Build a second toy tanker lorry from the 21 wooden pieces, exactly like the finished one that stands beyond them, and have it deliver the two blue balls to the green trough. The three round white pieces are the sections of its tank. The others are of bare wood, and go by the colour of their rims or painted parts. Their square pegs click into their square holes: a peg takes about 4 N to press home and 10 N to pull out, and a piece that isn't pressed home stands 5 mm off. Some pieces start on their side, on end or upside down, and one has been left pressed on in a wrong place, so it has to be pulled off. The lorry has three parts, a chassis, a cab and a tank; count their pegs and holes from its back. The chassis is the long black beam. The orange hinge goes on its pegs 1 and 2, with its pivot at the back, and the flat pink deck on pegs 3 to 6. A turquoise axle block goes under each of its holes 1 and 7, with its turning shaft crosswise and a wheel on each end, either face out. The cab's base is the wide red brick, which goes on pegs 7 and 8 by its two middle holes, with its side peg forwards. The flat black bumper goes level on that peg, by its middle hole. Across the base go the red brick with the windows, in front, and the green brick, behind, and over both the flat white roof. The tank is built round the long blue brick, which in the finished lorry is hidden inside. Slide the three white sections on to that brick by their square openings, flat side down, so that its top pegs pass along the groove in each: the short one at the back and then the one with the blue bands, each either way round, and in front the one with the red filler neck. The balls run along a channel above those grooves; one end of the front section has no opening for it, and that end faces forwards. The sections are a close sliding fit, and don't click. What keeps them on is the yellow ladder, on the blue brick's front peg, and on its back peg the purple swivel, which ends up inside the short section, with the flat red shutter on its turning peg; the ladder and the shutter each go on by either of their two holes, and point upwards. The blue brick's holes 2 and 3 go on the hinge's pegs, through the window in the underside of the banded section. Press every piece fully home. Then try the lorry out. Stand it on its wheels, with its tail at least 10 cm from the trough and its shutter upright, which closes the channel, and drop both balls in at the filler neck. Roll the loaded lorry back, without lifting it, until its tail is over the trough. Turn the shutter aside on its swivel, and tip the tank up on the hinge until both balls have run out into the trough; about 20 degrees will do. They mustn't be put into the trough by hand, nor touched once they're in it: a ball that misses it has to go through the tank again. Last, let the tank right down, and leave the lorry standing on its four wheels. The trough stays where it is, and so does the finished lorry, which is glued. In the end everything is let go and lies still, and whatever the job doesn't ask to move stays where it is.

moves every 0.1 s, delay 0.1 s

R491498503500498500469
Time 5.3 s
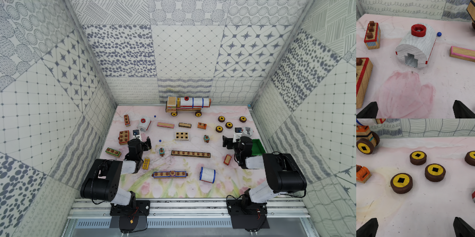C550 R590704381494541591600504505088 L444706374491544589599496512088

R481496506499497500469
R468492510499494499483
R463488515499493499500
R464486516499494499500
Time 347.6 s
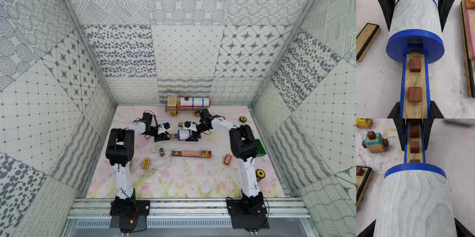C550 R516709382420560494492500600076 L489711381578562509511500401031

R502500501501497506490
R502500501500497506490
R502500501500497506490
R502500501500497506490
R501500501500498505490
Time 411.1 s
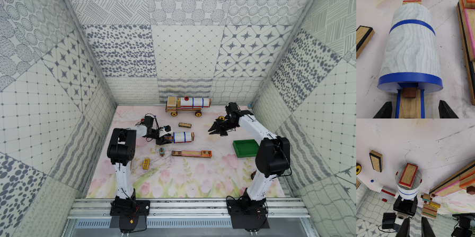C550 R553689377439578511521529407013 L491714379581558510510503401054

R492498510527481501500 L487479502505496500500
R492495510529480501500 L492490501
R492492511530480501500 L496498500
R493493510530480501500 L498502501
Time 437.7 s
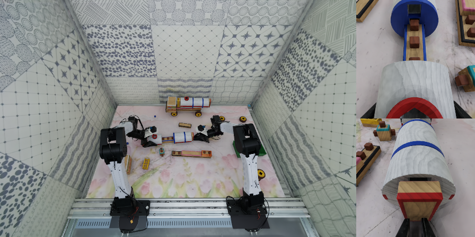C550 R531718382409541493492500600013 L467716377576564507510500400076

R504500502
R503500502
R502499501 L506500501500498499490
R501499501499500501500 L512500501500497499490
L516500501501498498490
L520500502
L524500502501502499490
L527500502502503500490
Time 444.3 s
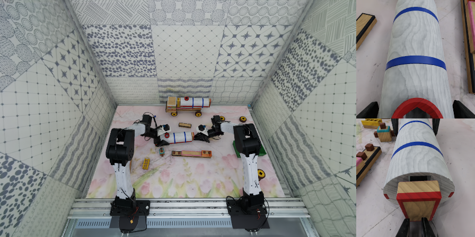C550 R532718382409541492492501600013 L487713379577563509513499401086

L478466498502496500500
L477468496501496501500
L480475492495493505500
L483478491490490509500
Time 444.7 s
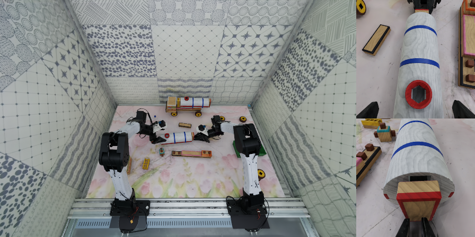C550 R532718382409541492492501600013 L481702379576563515518503402086

L483484489486487513463
L481491488484484516463
L479498484482483517480
L479502482481483518500
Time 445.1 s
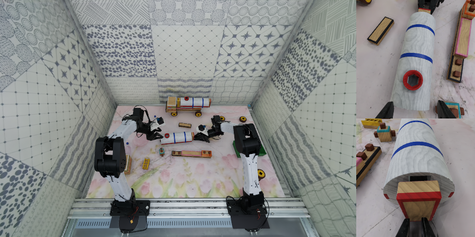C550 R532718382409541492492501600013 L477695375568571516529494404050

L480504481481483518500
L480504481481482518500
L479505480482482518500
L479505480482482518500
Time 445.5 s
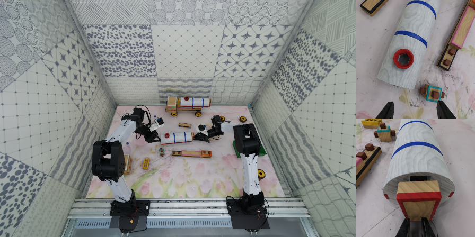C550 R532718382409541492492501600013 L472695367553584510546481413050

L479506479483482519500
L479506478483482519500
L479507477483483519500
L478507477483483519500
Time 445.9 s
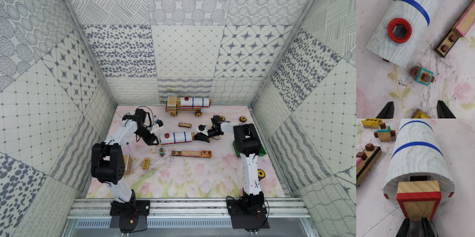C550 R532718382409541492492501600013 L469696361541591504560476424050

L478508477482483519500
L479508476483483519500
L479509475482483519500
L479511474482483519500
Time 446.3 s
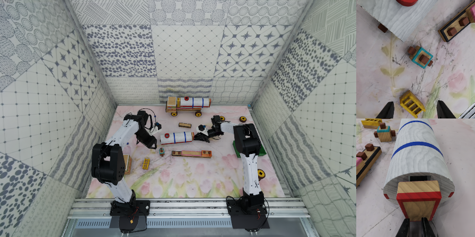C550 R532718382409541492492501600013 L465697354528596494574474438050

L479513473481483520500
L479515473481483520500
L479519471479483520500
L479522470478483521500
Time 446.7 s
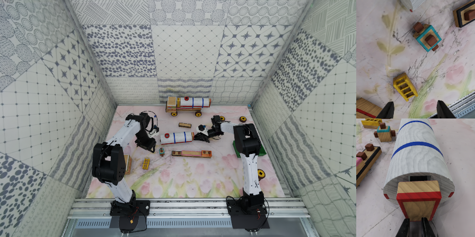C550 R532718382409541492492501600013 L461699346515597482588479457050

L479525469477484521500
L480525468477484521500
L483519476483489516500
L484518478484490515500
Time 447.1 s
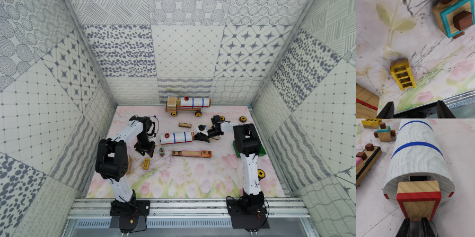C550 R532718382409541492492501600013 L458704339506594467596485475050

L486517480485492514500
L486518480484492514500
L487516481486494513500
L488513484488496511500
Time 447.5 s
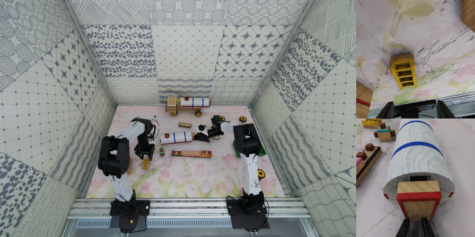C550 R532718382409541492492501600013 L457707337503592460598489484050

L489512485489497510500
L490513486489498510500
L490514485489499509500
L490514486489499509500
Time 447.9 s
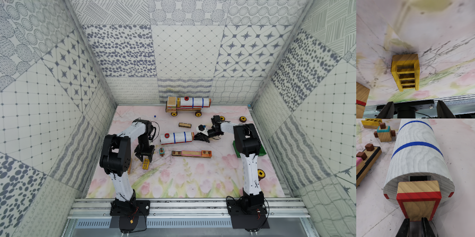C550 R532718382409541492492501600013 L456710335502590456599493490050

L490513487490500508500
L491510489492500508500
L491508490493501507500
L491506492494502506500
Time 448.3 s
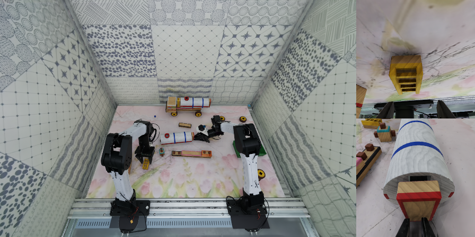C550 R532718382409541492492501600013 L456711334501588453600495492050

L491506493494502506500
L491506492494502506500
L491506493494502506500
L492505493494502505500
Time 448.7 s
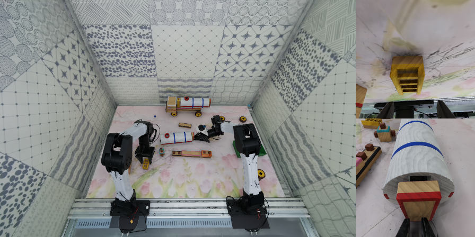C550 R532718382409541492492501600013 L455712333499588452600497492050

L494502494496502504500
L497499495497501502500
L498498496
L500499497
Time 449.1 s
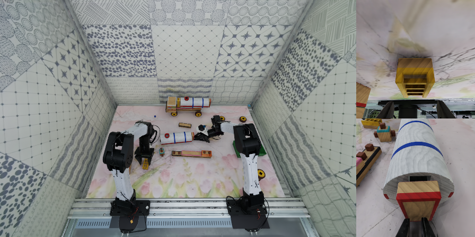C550 R532718382409541492492501600013 L454713332495586449600500490050

hold
hold
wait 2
L501506499
L501511498
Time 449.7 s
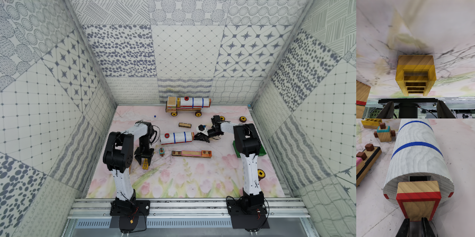C550 R532718382409541492492501600013 L454713331495585448600500490050

L501514498
L502514502
L502513505504500499500
L502512505504500499500
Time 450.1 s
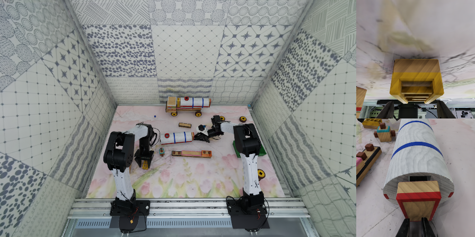C550 R532718382409541492492501600013 L454716329494584446600500490050

L502512505504500499500
L502512505503500499500
L502511505503500499500
L502508505503500499500
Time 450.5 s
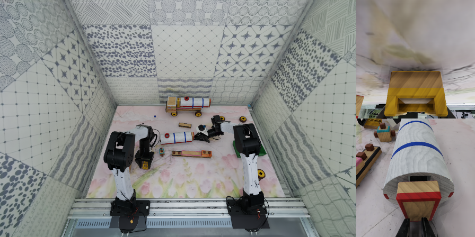C550 R532718382409541492492501600013 L454718329494584446600500490050

L502506505503500499500
L502504506503500499500
L502503506503500499500
L502503505
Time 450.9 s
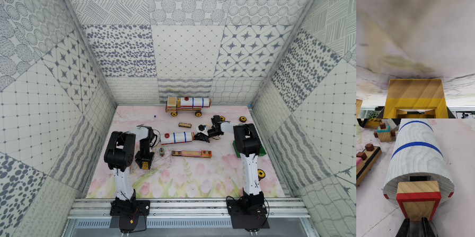C550 R532718382409541492492501600013 L454719329495584447600500490050

L502503505
L502503504
L501502503
hold
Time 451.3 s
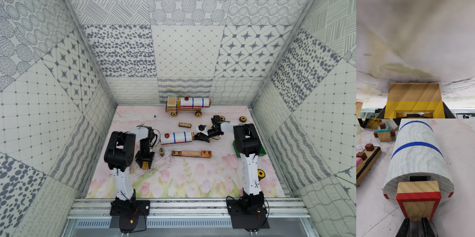C550 R532718382409541492492501600013 L454720330495586448599500490050

hold
hold
hold
hold
L500500500500500500460
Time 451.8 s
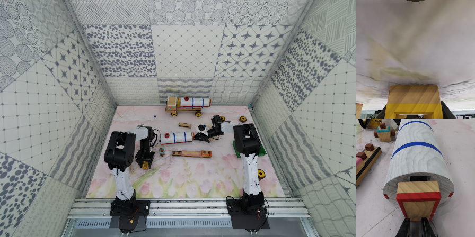C550 R532718382409541492492501600013 L454720330495586449599500490050

L500500500500500500460
L500500500500500500469
L500500499499500500470
L500499499499500500470
